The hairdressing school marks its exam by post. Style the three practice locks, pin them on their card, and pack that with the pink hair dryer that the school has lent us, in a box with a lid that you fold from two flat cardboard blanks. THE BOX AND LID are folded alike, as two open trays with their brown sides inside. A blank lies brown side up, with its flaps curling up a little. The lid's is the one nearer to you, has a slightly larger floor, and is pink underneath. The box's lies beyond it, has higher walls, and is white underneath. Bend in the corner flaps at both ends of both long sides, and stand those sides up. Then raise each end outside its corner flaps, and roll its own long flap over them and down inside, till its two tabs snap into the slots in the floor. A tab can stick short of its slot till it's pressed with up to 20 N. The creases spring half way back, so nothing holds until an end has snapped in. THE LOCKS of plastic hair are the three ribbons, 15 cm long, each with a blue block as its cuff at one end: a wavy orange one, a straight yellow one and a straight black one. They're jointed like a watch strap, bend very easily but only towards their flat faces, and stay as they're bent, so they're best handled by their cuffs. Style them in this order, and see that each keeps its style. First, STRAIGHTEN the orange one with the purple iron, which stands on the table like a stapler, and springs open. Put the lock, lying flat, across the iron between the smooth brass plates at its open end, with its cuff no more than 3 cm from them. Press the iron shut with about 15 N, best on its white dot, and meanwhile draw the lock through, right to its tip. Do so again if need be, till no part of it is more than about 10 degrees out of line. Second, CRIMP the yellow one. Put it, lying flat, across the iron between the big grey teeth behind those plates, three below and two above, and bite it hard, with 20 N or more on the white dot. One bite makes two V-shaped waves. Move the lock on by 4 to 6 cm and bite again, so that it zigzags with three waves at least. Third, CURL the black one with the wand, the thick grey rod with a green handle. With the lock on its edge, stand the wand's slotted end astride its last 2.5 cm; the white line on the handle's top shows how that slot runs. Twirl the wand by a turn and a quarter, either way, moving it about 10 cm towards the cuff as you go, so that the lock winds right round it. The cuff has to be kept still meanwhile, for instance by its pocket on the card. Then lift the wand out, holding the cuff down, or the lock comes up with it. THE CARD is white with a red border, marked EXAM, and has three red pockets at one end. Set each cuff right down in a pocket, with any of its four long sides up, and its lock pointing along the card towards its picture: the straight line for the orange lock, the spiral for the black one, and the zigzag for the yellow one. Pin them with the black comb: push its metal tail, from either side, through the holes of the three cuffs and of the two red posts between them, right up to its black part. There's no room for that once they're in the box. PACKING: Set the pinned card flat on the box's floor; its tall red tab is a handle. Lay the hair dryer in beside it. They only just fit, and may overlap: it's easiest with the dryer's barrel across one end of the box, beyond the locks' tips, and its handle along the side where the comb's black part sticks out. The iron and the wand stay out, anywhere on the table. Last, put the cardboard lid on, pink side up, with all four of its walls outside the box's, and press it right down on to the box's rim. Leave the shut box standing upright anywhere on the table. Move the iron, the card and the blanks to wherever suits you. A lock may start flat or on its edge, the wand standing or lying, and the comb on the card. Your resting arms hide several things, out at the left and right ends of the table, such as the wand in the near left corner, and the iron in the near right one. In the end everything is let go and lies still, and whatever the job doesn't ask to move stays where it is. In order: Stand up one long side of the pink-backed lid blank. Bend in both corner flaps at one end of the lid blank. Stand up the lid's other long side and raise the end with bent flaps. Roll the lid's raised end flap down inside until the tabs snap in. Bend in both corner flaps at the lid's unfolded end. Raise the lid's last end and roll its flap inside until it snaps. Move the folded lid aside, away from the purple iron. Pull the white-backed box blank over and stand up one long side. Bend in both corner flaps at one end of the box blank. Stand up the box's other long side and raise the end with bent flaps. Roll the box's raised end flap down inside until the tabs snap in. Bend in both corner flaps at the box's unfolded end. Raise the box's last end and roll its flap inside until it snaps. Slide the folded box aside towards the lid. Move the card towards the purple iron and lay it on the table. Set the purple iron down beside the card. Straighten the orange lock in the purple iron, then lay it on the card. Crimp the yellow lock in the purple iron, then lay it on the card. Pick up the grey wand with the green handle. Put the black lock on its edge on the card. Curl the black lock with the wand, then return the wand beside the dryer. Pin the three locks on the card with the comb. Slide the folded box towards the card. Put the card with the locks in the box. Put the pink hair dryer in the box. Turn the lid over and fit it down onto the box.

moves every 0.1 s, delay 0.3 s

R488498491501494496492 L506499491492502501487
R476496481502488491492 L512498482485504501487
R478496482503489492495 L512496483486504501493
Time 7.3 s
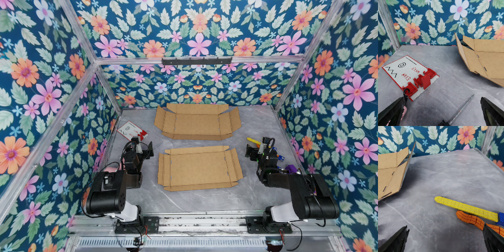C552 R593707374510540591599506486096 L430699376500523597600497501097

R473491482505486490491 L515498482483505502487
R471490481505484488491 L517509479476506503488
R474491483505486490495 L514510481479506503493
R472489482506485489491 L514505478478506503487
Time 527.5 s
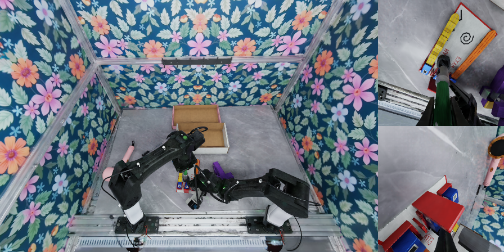C552 R493717324428562532443421524000 L491693332499600498590502544020

R498498500 L498493501
R498498500 L498493501
R498498500 L498493501
R498498500 L498493501
R498498500 L499496501
R498498500 L499498501
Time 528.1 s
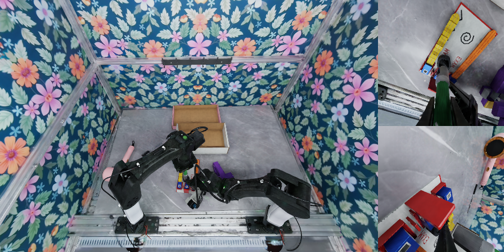C552 R493716324428561532444421524000 L491692332500600499590501544020

R498498500
R498498500
R498499500
hold
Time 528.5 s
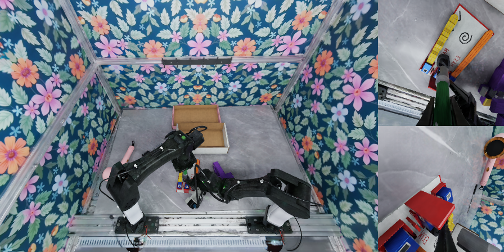C552 R493716324427561532444421524000 L491691332500600500590500544020

hold
hold
hold
hold
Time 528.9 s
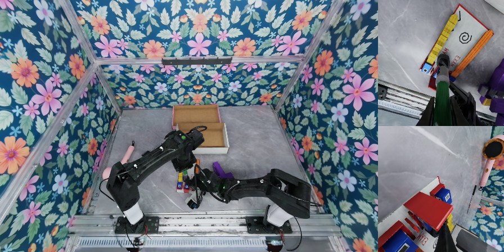C552 R492715324427561531444421524000 L491691332501600500590500544020

hold
hold
hold
hold
L485499500
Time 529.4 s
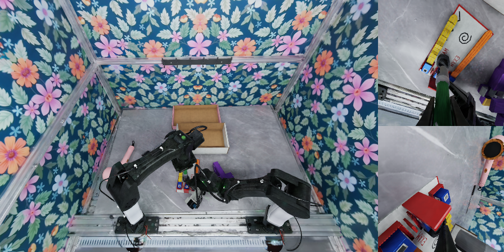C552 R492715324427560531445420523000 L491691332500600500590500544020

L470498499
L470498498
L464500496499503500490
L463504494499505501490
L458509493498507501490
L455509494498507501490
L457508495499508500490
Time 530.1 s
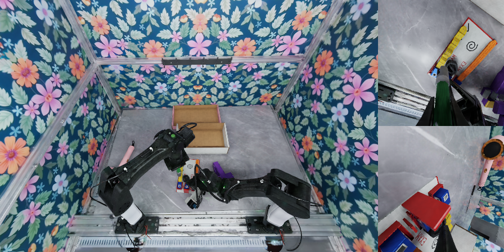C552 R492715324427560531445420523000 L479689333501600502589499546020

L458509494499509500490
L470508495499508499490
L470509495499509499490
L468510494499509499490
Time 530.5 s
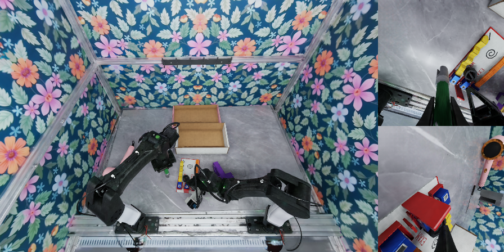C552 R492715324427560531445420523000 L464690332500600501590500544020

L461511492498510499490
L471509494499509499490
L473508492499510499490
L471510488499511498490
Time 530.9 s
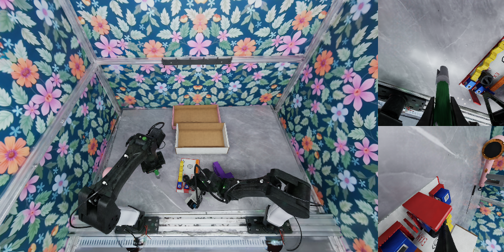C552 R492715324427560531444420524000 L452691331499600501591500542020

L464511485498511498490
L473509488499510498490
L477509487499513498490
L475511483498514498490
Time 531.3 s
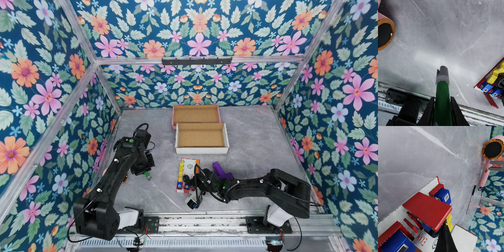C552 R492715324427560531444420524000 L440692328499600501592501538020

L468512479498513498490
L476510483498511498490
L477510483498513498490
L475510482498515497490
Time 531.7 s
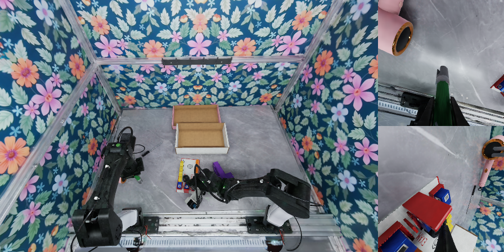C552 R492715324427560531444420524000 L429693324498600502594501533020

L468512478499514497490
L477510483499513497490
L477511485499515498490
L474511487500515498490
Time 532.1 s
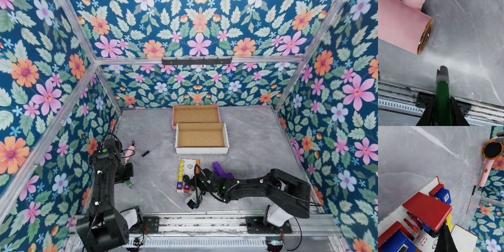C552 R492715324427560531444420524000 L418694318498600500596502528020

L471513487500513498490
L469514490500512498490
L472515494500513497490
L473515496501511497490
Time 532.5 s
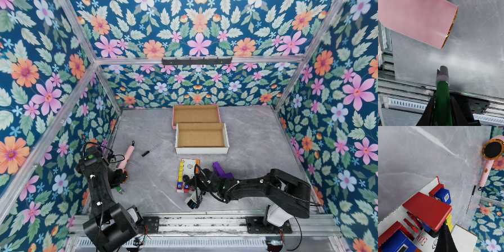C552 R492715324427560531444420524000 L407695311498600500598502521020

L482512500502510498490
L485509503503509499490
L487508504503507499490
L486509503502505498490
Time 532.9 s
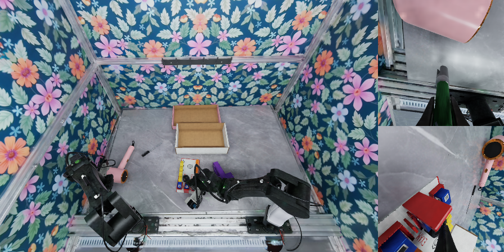C552 R492715324427560531444420524000 L399698308499600498599501516020

L486508504502504498490
L487506505503504499490
L488504505503504500490
L488504505504503500490
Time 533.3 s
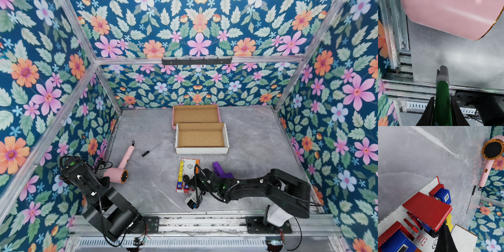C552 R492715324427560531444420524000 L396699307500600497599500512020

L488505505503503499490
L490505505503503499490
L493504507503503499490
L495504507503502499490
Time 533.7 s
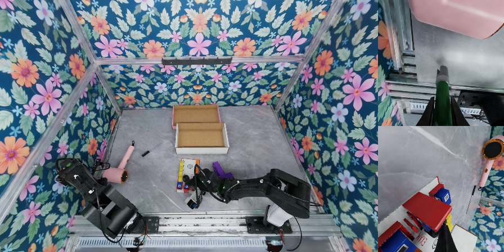C552 R492715324427560531444420524000 L393700306500600497599501511020

L496503507503502499490
L497503507503501499490
L497503507503501499490
L497503507503501499490
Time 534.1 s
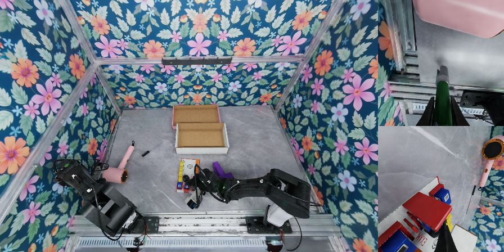C552 R492715324427560531444420524000 L392700306500600497600500509020

L497503507503501499490
L497504507503501499490
L497504506503501499490
L497504506503501499490
L498504506503501499490
L498504506503501499490
L498504506503501499490
L498508506503501499490
L498511506503501499490
L498514506503501499490
L500516505502501498490
L502518504502501497490
L502519504502501497490
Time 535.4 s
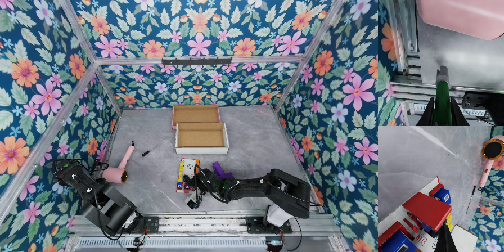C552 R492715324427560531444420524000 L391700307498600499600502509020

L502518504502501497490
L502515504502501497490
L501511504502501497490
L502510504502501497490
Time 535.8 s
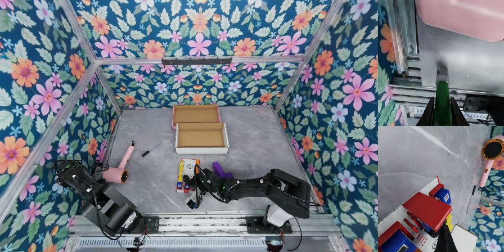C552 R492715324427560531444420524000 L391703306498600499600502509020

L503510504502501497490
L503510504502501497490
L503510503502501497490
L503510503501501497490
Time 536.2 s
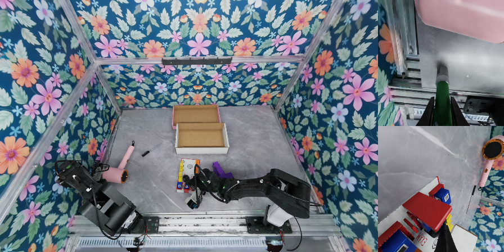C552 R492715324427560531444420524000 L391704307498600499600502509020

L503510503501501497490
L503510503501501497490
L503510503501501497490
L503510503501501497490
L503508503502500497490
L503505503502500498490
L502502503
L502501503
L502501503
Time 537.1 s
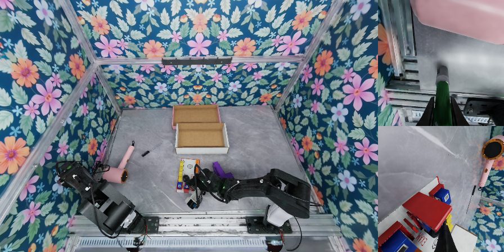C552 R492715324427560531444420524000 L391705307499600498600501509020

L502501503
L502501503
L502501503
L501501503
L501501503
L502501503
L502501503
L502501503502500499514
L502501502
L502501502
L501500501500500499490
L500500500500500499490
L500500499499500500494
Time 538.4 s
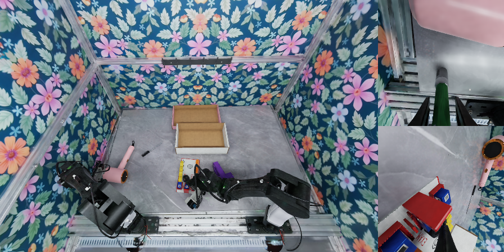C552 R492715324427560531444420524000 L391706308500600500600500509030

hold
hold
hold
L500500498499500500522
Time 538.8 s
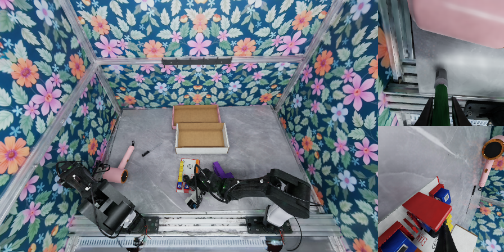C552 R492715324427560531444420524000 L391706308500600501600500509023

L500499498499500500522
L500500498499500500512
hold
hold
hold
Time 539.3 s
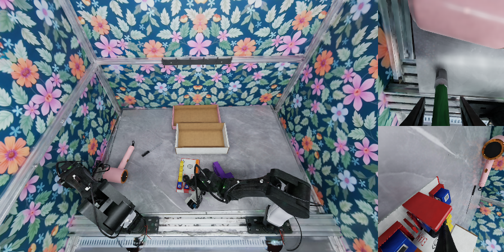C552 R492715324427560531444420524000 L391706308500600501600500509044

L500488498
L500477498
L502465501500501499500
L502457504501503500500
L512468515502508497500
L522481525504513494500
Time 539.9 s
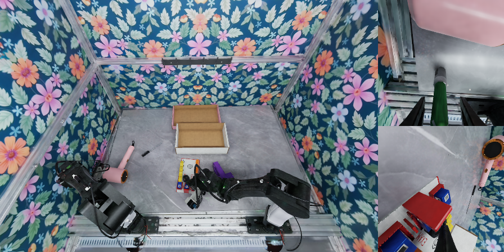C552 R492715324427560531444420524000 L391702308500600501600500509044

L522491522503512494500
L521495526504512493495
L520495531506513494495
L518494532507513495500
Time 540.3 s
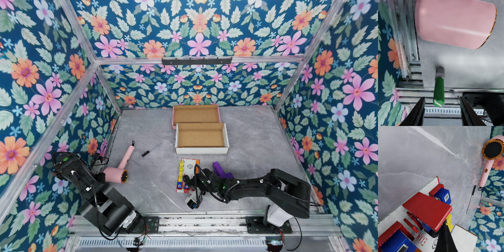C552 R492715324427560531444420524000 L395695314503600503600497498044

L520494536508514495500
L519493539509515495500
L517494537509514496500
L517494540510514496500
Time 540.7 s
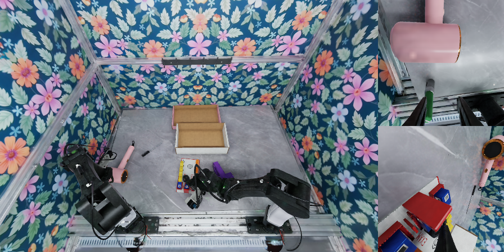C552 R492715324427560531444420524000 L401695322509599506599492485040

L518493542511515496500
L516493540511514496500
L518493541512515496500
L519493542513515496500
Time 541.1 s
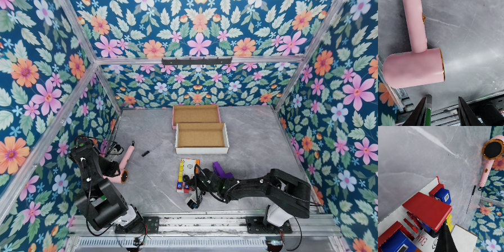C552 R492715324427560531444420524000 L407695332515598510594488469040

L518493540512514497500
L519493543513515497500
L519492545514515497500
L517492541513514497500
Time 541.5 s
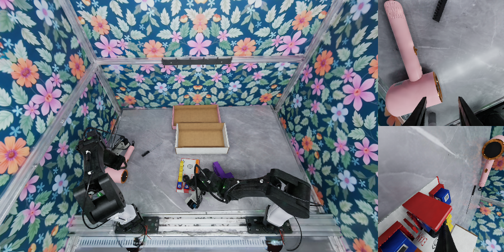C552 R492715324427560531444420524000 L414695342522596515588488454040

L519492543514515497500
L520492545514516497500
L519492542514514497500
L520494544514515497500
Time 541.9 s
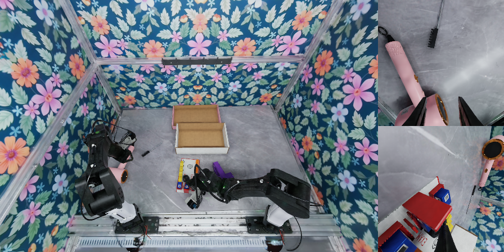C552 R492715324427560531444420524000 L419695352527594520581490442040

L521497544515515497500
L516496536513512497500
L512504530511510497500
L508510524510507498500
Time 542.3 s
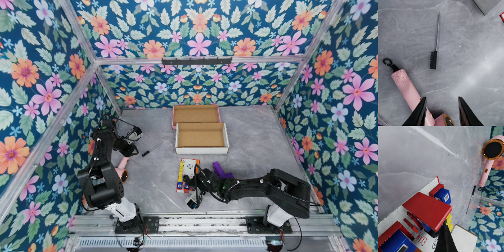C552 R492715324427560531444420524000 L426696364533591525570494428040

L506519520508505499500
L506525513505504499500
L505525509504503498500
L503516509504502499500
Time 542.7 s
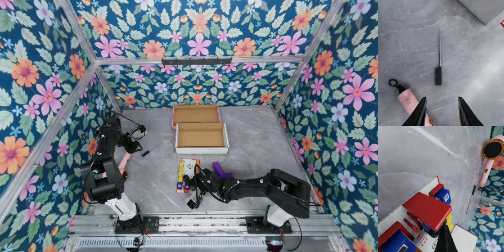C552 R492715324427560531444420524000 L428699369535589529565498424040

L503512509504502499500
L502510509504502499500
L503512507503502499500
L503512506502502498500
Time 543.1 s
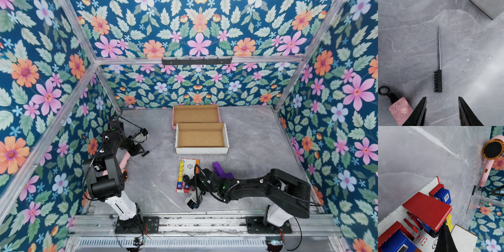C552 R492715324427560531444420524000 L429706370536589529565499424040

L503511505502502498500
L504509505502502498500
L504510504502501498500
L503509504
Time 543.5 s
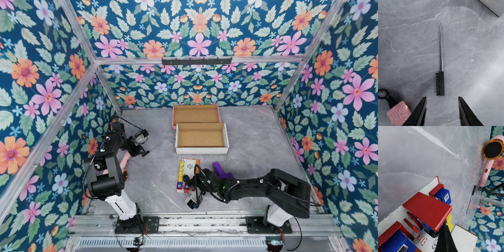C552 R492715324427560531444420524000 L428710370536589529564499423040

L503506505
L503503505
L504501505
L504501504
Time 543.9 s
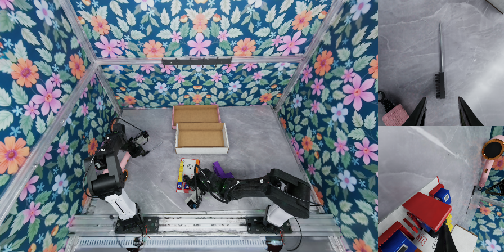C552 R492715324427560531444420524000 L428712370536589529564499423040

L504501503
L504501503
L504501503
L504501503
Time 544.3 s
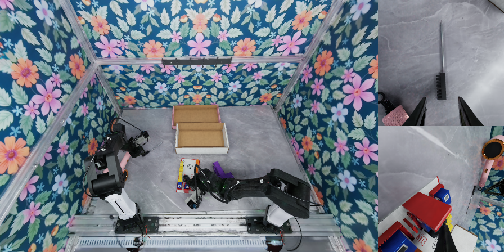C552 R492715324427560531444420524000 L428712371536588530564500423040

L504501502
L504501503
L504501502
L504501502
L504501503
L504511504501498498500
L504518506501495498500
L504522506501494498500
L503520509501495498500
L502515511502496499500
L501512511502497500500
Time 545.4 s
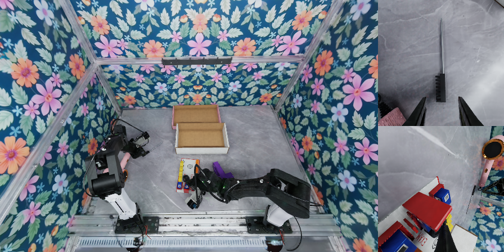C552 R492715324427560531444420524000 L429716370536588530566499425040

L502509508502498500500
L502508507
L501509506
L501511506
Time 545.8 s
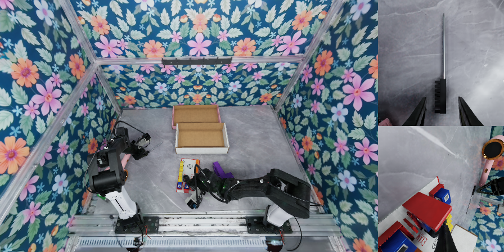C552 R492715324427560531444420524000 L430720372536588532568499426040

L502513505
L502511504
L501507504
L500504504
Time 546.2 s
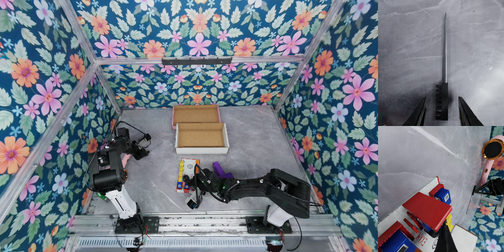C552 R492715324427560531444420524000 L430723372536588532568499426040

L500503504
L500503503
L500504503
L500504502
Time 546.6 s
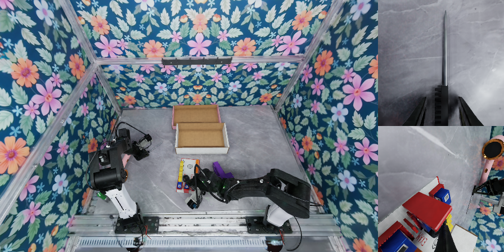C552 R492715324427560531444420524000 L430724373536587533568500426040

L500504502
L500503502
L500503502
L500504502
L500503502
L500503502
L500504502
L500504502
L500503502
L500503502
L500504502
L500504502
L500503502
L500504502
L500504502
L500503502
L501503502
L500504502
L500504502
L500504502
L500503502
L500503502
L500503502
L500502502
L500502502
L500502502
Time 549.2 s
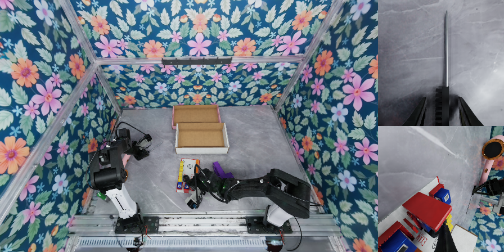C552 R492715324427560531444420524000 L431724373536587533568500427040

L500502501
L500502501
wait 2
L500501500500499500460
L500501500500499500460
L500501500500500500482
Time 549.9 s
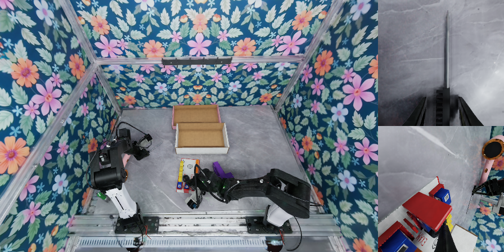C552 R492715324427560531444420524000 L430724373535587533568500427040

L500501500500500500484
L500501499499500500484
L500501499499500500484
hold
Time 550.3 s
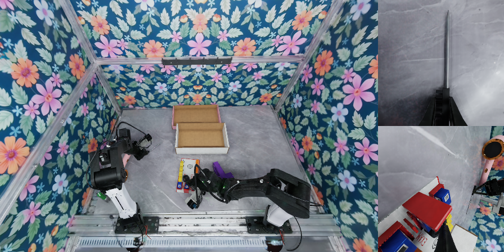C552 R492715324427560532444420524000 L430724374535587534569500427016

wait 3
R505500499498507500500 L503493491499505501490
R510500499495514500500 L505486482499509501490
R514501498493519501500 L509486470499516502490
R517500497492522501500 L512487459499521502490
R519499498492524502500 L514488454500526502490
R520498500492526502500 L515489453501528501490
R521499500492526502500 L516491452501529500490
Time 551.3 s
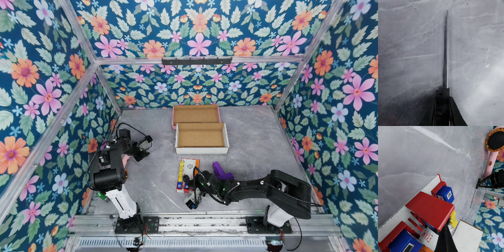C552 R495716324432563538448422534000 L432724367537589527561499421016

R522500500492526501500 L517491451502530499490
R518501501494520501500 L517492450502530498490
R513500501496513501500 L517492450502530497490
R509499502498508501500 L517491450502530496490
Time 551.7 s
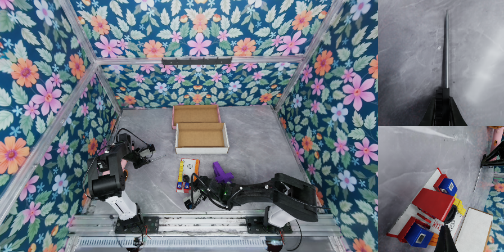C552 R498716323440565547458425550000 L436723354541590516539498408016

R505497501499505501500 L517491452503529495490
R503496500500503501500 L514491464503522495490
R502495500 L513491468503520495490
R501495500 L512491472503517495490
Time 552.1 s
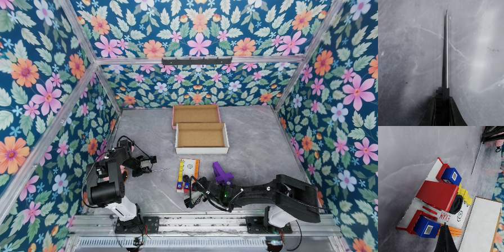C552 R501717323446567551463427557000 L440723338544590502510498401016

R501494499 L512492472502516495490
R501494499 L511492475502514495490
R501494499 L509492482501510496490
R500494499 L511493487501506496490
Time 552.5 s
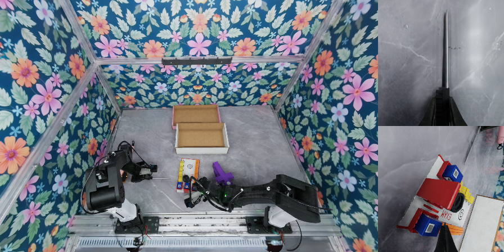C552 R502718323447567551463427557000 L442723331546589496494499400016

R500494499 L513494491501503497490
R500495499 L513494492501502497490
R501496500 L512494495501501497490
R501497499 L511493498502500497490
